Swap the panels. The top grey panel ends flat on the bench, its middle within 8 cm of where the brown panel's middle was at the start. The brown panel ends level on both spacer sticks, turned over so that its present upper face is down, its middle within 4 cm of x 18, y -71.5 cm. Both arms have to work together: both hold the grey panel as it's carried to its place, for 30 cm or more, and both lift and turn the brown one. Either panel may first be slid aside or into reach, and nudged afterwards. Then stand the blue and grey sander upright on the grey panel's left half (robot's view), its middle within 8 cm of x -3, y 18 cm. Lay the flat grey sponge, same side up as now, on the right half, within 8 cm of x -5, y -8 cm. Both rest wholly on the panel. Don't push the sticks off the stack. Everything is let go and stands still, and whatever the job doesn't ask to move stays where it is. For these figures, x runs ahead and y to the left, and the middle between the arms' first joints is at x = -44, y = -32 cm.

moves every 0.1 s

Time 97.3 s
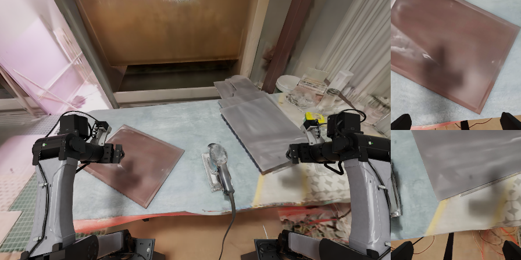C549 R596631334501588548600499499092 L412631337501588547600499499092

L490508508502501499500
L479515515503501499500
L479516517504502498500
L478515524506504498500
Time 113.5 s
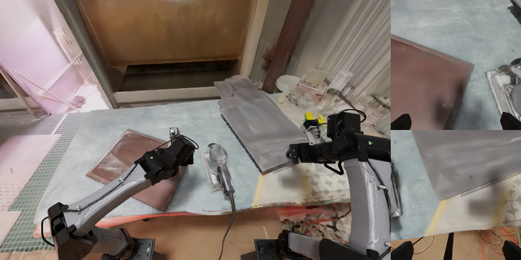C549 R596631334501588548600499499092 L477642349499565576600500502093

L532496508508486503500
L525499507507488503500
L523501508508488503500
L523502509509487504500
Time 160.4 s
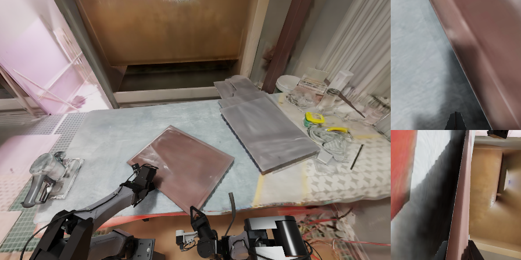C549 R490689302452521585485402515019 L426700334472584547589504546000

R496468499502500509500 L511502522504498498500
R495468498502499509500 L514493527505499498500
R493468496501498509500 L517484532507499498500
R491468494501497510500 L518483530507499498500
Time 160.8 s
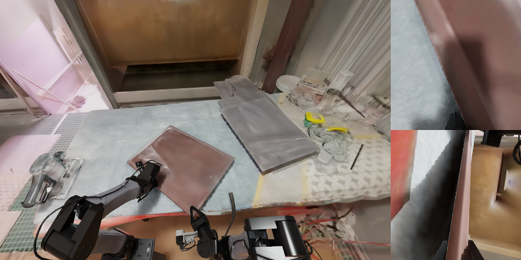C549 R490689302452521585485402515019 L428701338470585544588506548000

R492468489501496510500 L523484529508503499500
R493468484501496510500 L532482534511508498500
R497469479501496510500 L546481540514514496500
R501470474502497509500 L560481545515519493500
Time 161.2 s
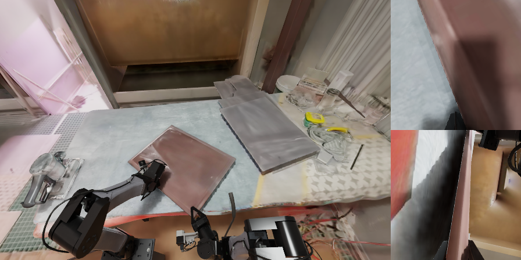C549 R491690302454520586485402515019 L430702338464583542588515545000

R499469476502496510500 L556481544515517491500
R495467478501495510500 L550480543515514488500
R494468478501493510500 L555481544516515487500
R497470476501493510500 L564481546517517488500
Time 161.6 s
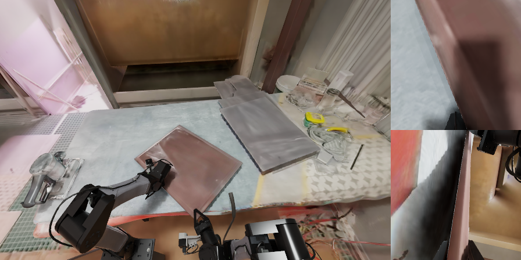C549 R495690299457519588485402514019 L436702341466583545591518537000

R495470477501493510500 L562481545517516487500
R491469478500492510500 L556480544517514485500
R486467480500492510500 L549479541516511484500
R490475480500491510500 L558481542516514485500
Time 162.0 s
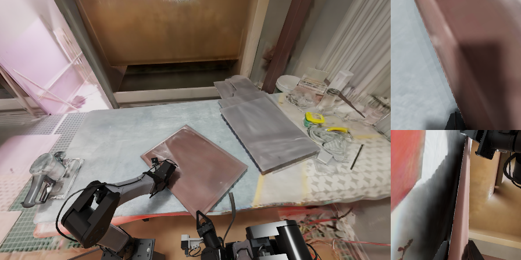C549 R497690298458518589485402513019 L441702343468582548593518532000

R496482478500492509500 L571482545516517485500
R495481478500491509500 L569482544516517485500
R490479479500491509500 L562480541516514483500
R485479480499491509500 L554479537515512482500
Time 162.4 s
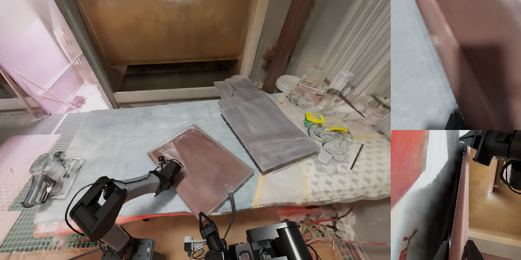C549 R500691297458517589485402512019 L448702346471580552595518525000

R491485481499491509500 L562481536514514484500
R499491481499492508500 L574483537514516485500
R498491481499492508500 L572482537514516484500
R492487481499492508500 L564481534513514483500
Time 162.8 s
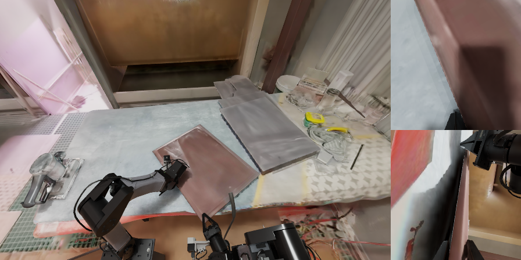C549 R503692296458517589486402512019 L455703348474579555596518520000

R486485482499491508500 L555480530513511482500
R493488483499492507500 L563482530512513483500
R501493483500492507500 L576483532512515484500
R500491483499492507500 L575483531512515483500
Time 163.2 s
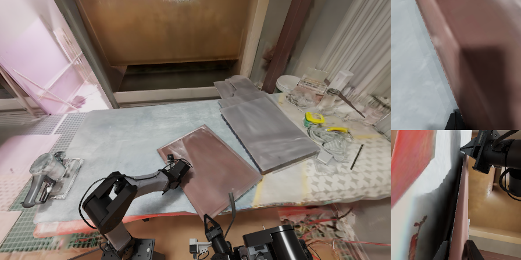C549 R506694295458516590486402511019 L460703350476579557597518516000

R494489483499492506500 L567483528512513482500
R488486483499491507500 L556483524511511482500
R495487484499492506500 L563485524510513484500
R503489484499492506500 L577486526510515484500
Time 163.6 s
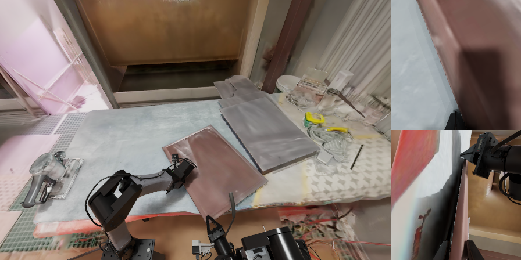C549 R508694294458515590487401510019 L465703352478578559598517513000

R502489485499493506500 L575486525510515483500
R496488485499492506500 L568486522509514482500
R496488485498493506500 L568487520507514482500
R503490487499493505500 L574488519506515484500
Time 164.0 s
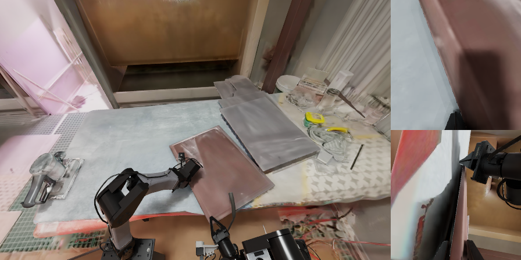C549 R512694293458514590487401509019 L473703354482576562598516508000

R502490487499493505500 L571488518506514484500
R503489487499493505500 L574488517506515483500
R502490487498494506500 L573488515505514483500
R499490489498494505500 L566488513505513484500
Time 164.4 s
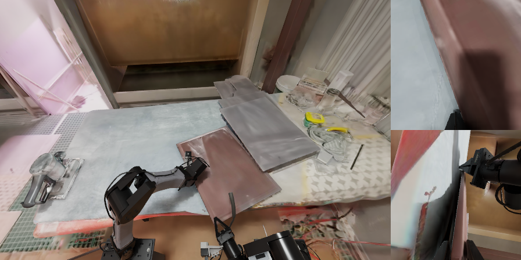C549 R516695293458513590486401508019 L482703357486576563599515504000

R495490489498494505500 L559489511505512484500
R491489489498494505500 L550489508504511484500
R490489490498494505500 L546489508504510485500
R490489490498494505500 L533489502504510485500
R490489490498494505500 L520489497504510485500
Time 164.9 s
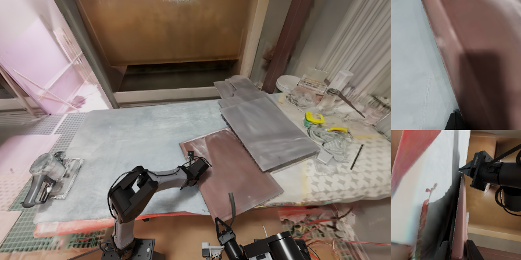C549 R517695292458513590486401508019 L484703357488576564599514502000

R495497492499495502500 L507489492504510485500
R499505494501496499500 L494488487503509487500
R500511494500495498500 L484478488502507491500
R499514494500494497500 L479467491503504494500
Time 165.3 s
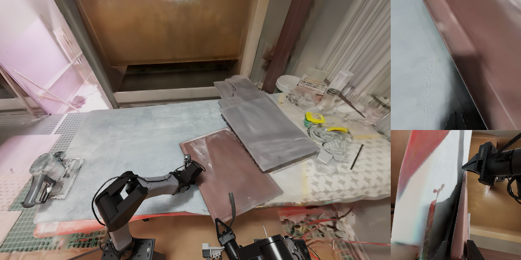C549 R517698292457514589486401508019 L482701351500577564600504495000

R499508495500494497500 L483466498504502495500
R498506495501495496500 L488464499503502497500
R498504495501495496500 L490471497
R498503495501495495500 L490475495499502502500
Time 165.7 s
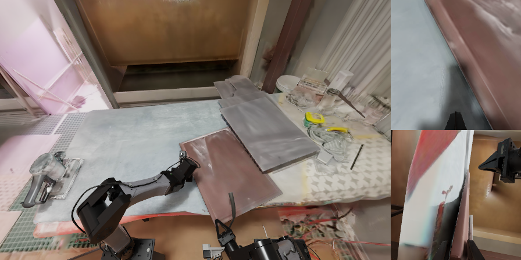C549 R518701292456514589486401509020 L479692351504575566600500494000

R498503495501495495506 L491473498
R499503495501495494500 L494471501
R499504495501495494500 L495472502
R499503495501495494500 L495475502
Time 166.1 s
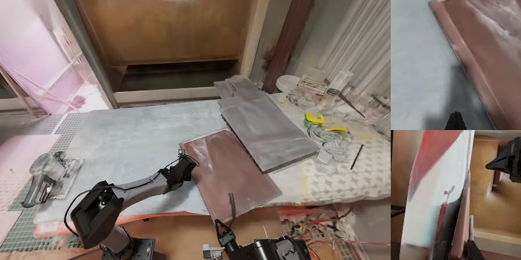C549 R518701292455515588486401509020 L478688350504575565600501493000

R499504495502495494500 L495477502
R499506495502495494500 L496480503
R499508495502495493500 L496482503
R499509495501495493500 L496484503
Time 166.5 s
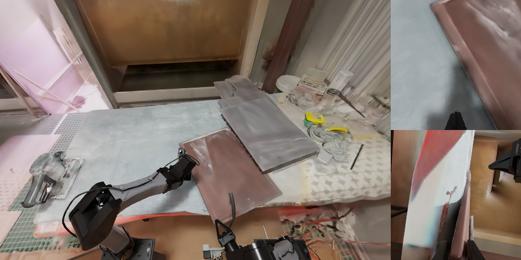C549 R518702292455514588486401509020 L478686350503576565600501493000

R499508495501495493500 L497484503
R499507495501495493500 L497484504
R499507495501495493500 L497484504
R499507495501495493500 L497484504
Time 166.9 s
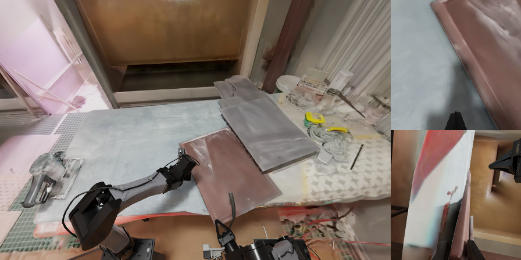C549 R518702292455514588486401508020 L478686350503576565600502493000

R500507495501495493500 L497484504
R500506495501495493500 L497484504
R500506496501496493500 L498486504
R500506496501496493500 L500491503
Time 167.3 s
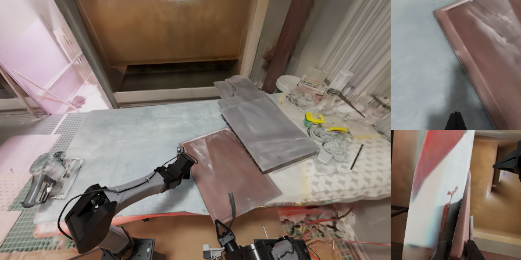C549 R518702292455514588486401508020 L477683351504575566600500493000

R500506495501495493500 L500497501
R500506495501495493500
R499506495501495493500
R500506496501495493500
R500506496501496493500
R500506496501496493500
R500506496501496493500
R499506495501495493500
R499506495501495493500
R500506496501496493500
R500506496501496493500
R500506496501496493500
R500506496501496493500
R500506496501496493500
R500506496501496494500
R500505496501496494528 L500500500500500500490
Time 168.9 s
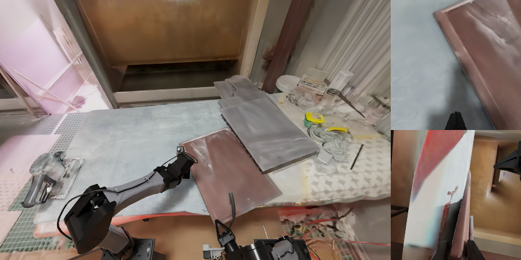C549 R517703291454515588484402508026 L477682351504575566600500493000

R500505496501496494528
R501504499500498496517
R504501503
R505499504
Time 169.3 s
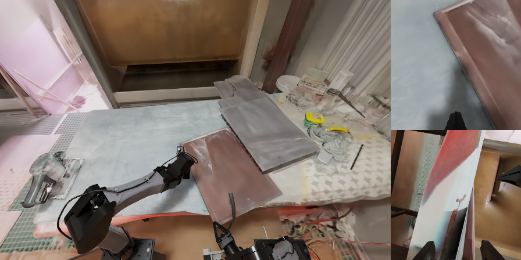C549 R516705289450518585477403507048 L477682351504575566600500493000

R504497505500503502500
R498492493499500507500 L502494502500505502514
R493489481498496511500 L504487504500511504507
R489482474496494514500 L507482506501516505506
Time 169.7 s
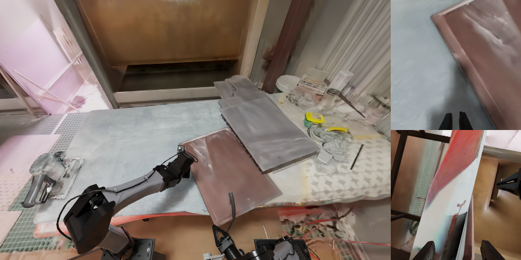C549 R514705285445518581476403505048 L478680352506575566599502488008

R489475475494496518500 L508481506501519505500
R493460488491501518500 L508485505501519506505
R497450497489504517500 L508489503501518506500
R503446505489507514500 L509491502501517505500
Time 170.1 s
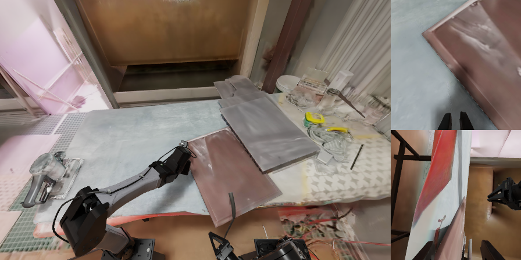C549 R509692277437515576492401513048 L479675354514574566596507472011

R509455509490507507500 L509492502501516505500
R513466512493506499500 L510490503502515504500
R511468511493506497500 L510489504502515504500
R509479509495505496500 L508492502502511503500
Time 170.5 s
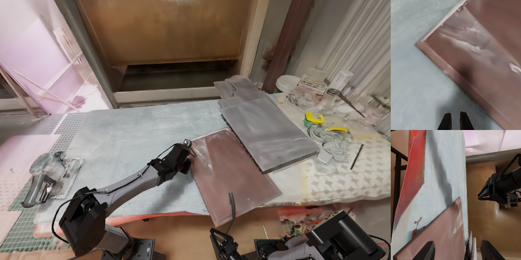C549 R509676277436518575500403523048 L482672355520574565590512459011

R510480511491506499500 L509491503502513503507
R512478513486508502500 L511490504503516504507
R515472517480511508500 L514488506504519504507
R519470521477514513500 L516487507505520504500
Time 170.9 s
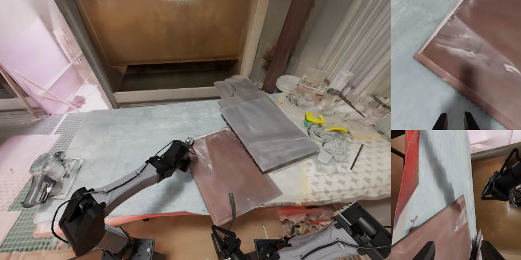C549 R511668278438526574504407537048 L483669357525572564583517448020

R527479527478516513500 L518489506505521505505
R531484530479517512500 L519491507506522505500
R534484532479517514500 L520493507506522505505
R534481532479518516500 L520497508506522505500
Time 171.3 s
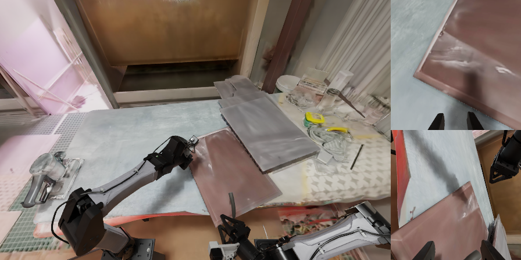C549 R519662285444536575519418553048 L487663358534570563571525434026

R536481533479519518500 L522499509506521505505
R536482532480519518500 L523501510507521504500
R537484533481519518500 L524502511508522504505
R537484532481519519500 L525501512509522503500
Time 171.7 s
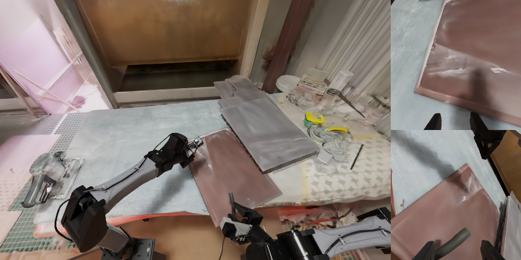C549 R530658295452542577541433562048 L491662360542569559556532423032

R526488522487514515500 L522500512507516501500
R525488521487513515500 L523499512508516501500
R527487523487514516500 L524500512509517501500
R523487521489513515500 L521502511507514500500
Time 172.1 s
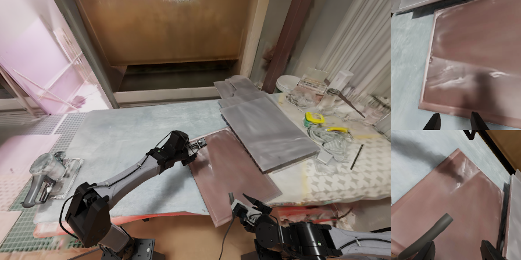C549 R539657302458547578557446563048 L495661361548567557543539418033

R524485520490512517500 L522503512508515500505
R526484521489512519500 L524502512509516500505
R522486519491511516500 L522502511508513499500
R522485518492510517500 L523502512509514499500
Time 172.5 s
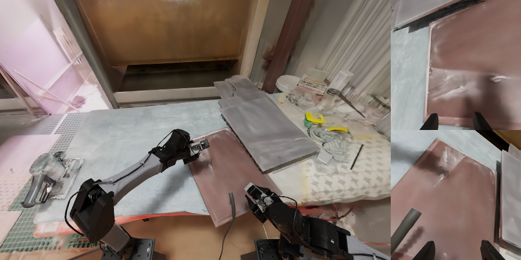C549 R549655309464550579572461557048 L498661362553565554531545416037

R520485517492507518500 L524502512509516499500
R518484516494507517500 L523502512508514498500
R518481516495506518500 L524503512509514498500
R514481514496503520500 L526504511511516498500
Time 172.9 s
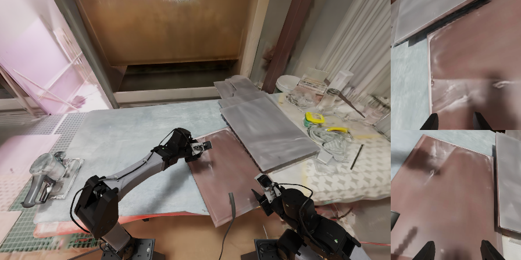C549 R559656315469554578584477549048 L502661364559562552521550416037

R514481514498504517500 L524504510509513498500
R514481515499503518500 L526504511510514498506
R512482516498502519500 L528503511512515497506
R513482516499503516500 L525503510510513497500
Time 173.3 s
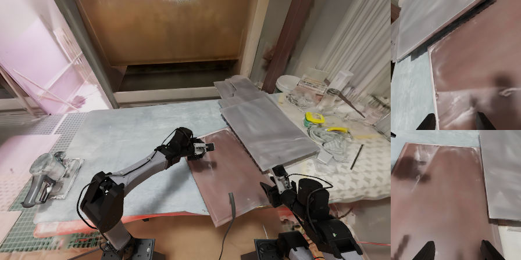C549 R569655320472555579593494537048 L507662366564559550511557419043

R514483516500503517500 L527505509511514497500
R515483516501502518500 L529504509512515497500
R518482516502504515500 L527503508511513496500
R521483518502505515500 L528504508511514496500
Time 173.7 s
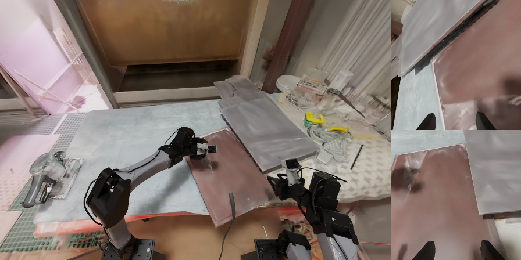C549 R576656325470556577595511528048 L511663368569554548503564423043

R522483518502504515500 L530505507511514496500
R525482518503505513500 L529505506511513496500
R530483520503506513500 L530507505511513495506
R531484520504506513500 L530507505512514495506
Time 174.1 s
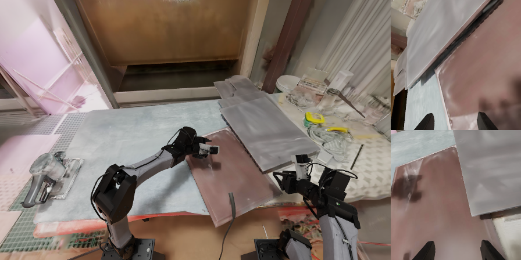C549 R585656329468555577594528519048 L516664370574549546497570429047

R532483520504507512500 L529507505512513495500
R535484521504507512500 L531507505512513495500
R537483522505508512500 L532506504513514494500
R539483522506508511500 L532505503513514494500
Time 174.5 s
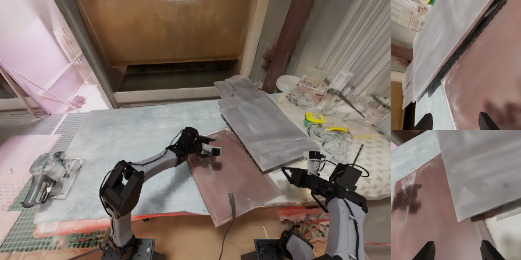C549 R596658334466555577590543508048 L521665373579543543492577437048

R541484522505509512500 L533507501513514494500
R542484523505509513500 L535508500513514494500
R541484522505510513500 L535507500513513494500
R542487521504510514500 L535509499513513494500
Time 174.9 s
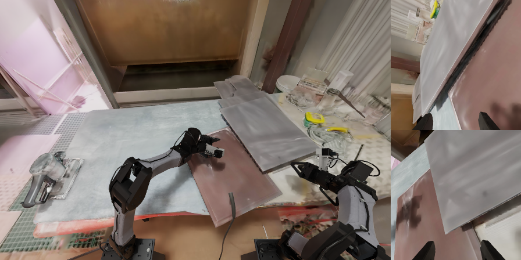C549 R608659339466552579583556499048 L527667374584536540489584446048

R543488521504510514500 L535510499514513493500
R542487520504510513500 L533510498513512493500
R543490520503510514500 L534511498513513493505
R544490520503511516500 L535511498514513493505
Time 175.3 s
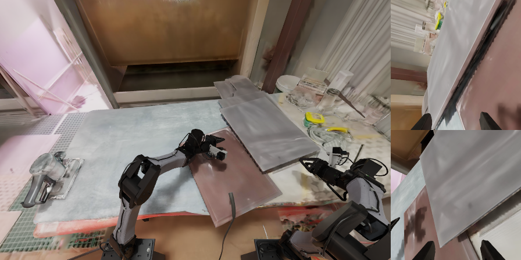C549 R619660344466548581573568490048 L533669376589529536489590457052

R541490518503510514500 L533510497513512493500
R542493518503511516500 L534513496514512493500
R543494519503511518500 L536516496515512492500
R537493516503510515500 L531514495513511493500
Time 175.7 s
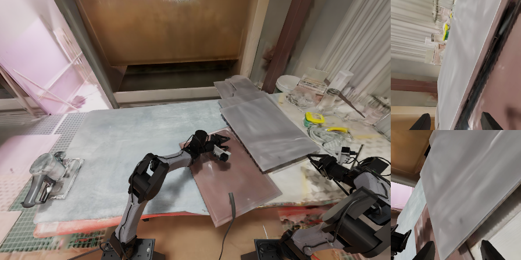C549 R630663350466544583559579482048 L541670378593520532491595469053

R536495516503510517500 L533518494514511492500
R536495517503511520500 L535518494515511492500
R539503520504511523500 L530514494513509492500
R539513519505511525500 L521515490508507495500
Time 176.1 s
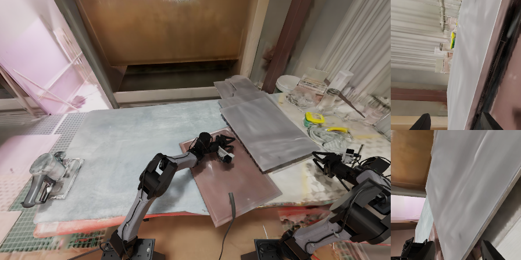C549 R638667355465539585540589476048 L548673380595511528495598481053

R533519516507510524500 L512511488504506497500
R528518513509508521500 L510508490503505497500
R522516509510507517500 L509510490502504498500
R517508505509505512500 L509511491501504498500
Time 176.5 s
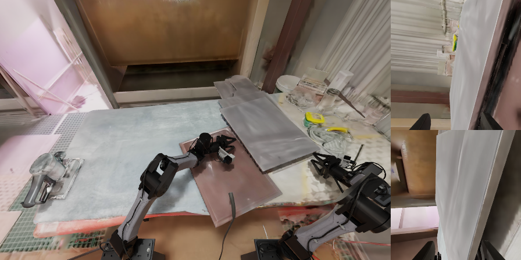C549 R644676359465528589518596477048 L548672379596509527495598483053

R515505503508503509500 L509513491501504498500
R515503502508503507500 L509513491501504498500
R513507500507502508500 L509513491501504498500
R512509498506502508500 L508514491500504499500
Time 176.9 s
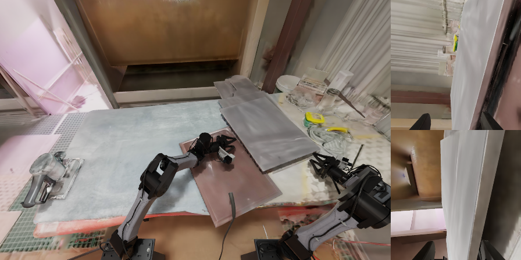C549 R646679361465521591511598481048 L549672379596508527496599484053

R511507498505502507500 L508514491500504499500
R510504497505502505500 L508514491500503499500
R510504497505502504500 L507512492
R509505497505502504500 L507512492
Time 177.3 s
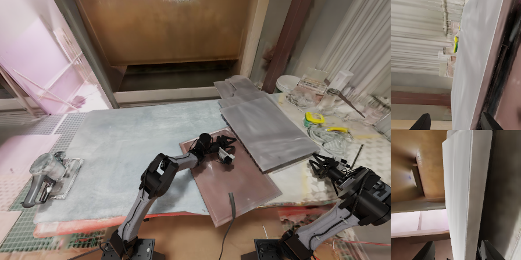C549 R647682362465517592506599484048 L549672379596508526496599484053

R509507496504502505500 L507513492
R508504495503502504500 L507513492
R507500494503501502500 L507514493
R507498494503501501500 L505513494
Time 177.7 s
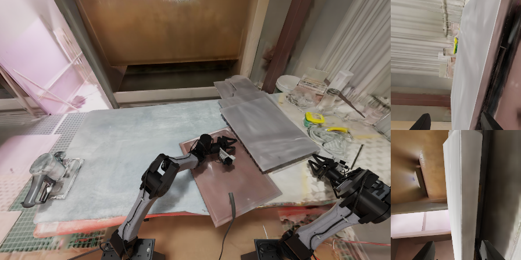C549 R648683363465515592502599485048 L550673378596508525496599485053

R506499493 L504509495
R506500493 L503507496
R506501493 L503506496
R506501493 L503507496
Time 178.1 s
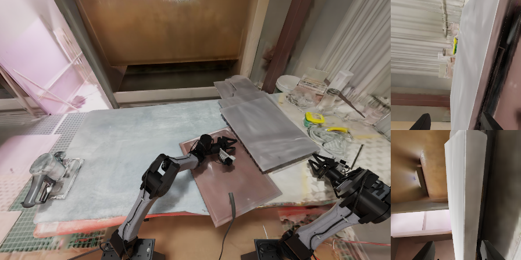C549 R648683363464514592503599486048 L550674378596508525496599485053

R506502493 L503507496
R506502493 L503507496
R506502493 L503507496
R506502493 L503507496
R506502493 L503507496
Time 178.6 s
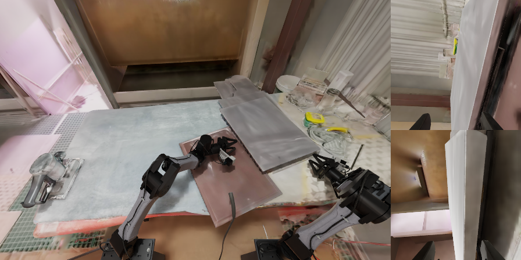C549 R648683362465513593502599487048 L550674378597507525497599485053

R505502494 L502506497
R502501496 L501503498
hold
hold
